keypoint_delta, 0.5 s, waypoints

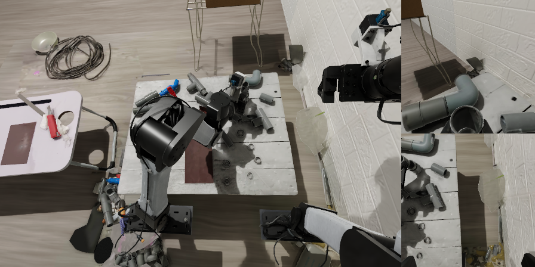R 267 395 260, 1 89 45, 100 1 -5, 95. L 86 617 441, 56 18 81, 82 0 -57, 25. Camera 700, -10 91 40, 99 11 0

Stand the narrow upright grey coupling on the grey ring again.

R500500500 L502513502496502503504502497
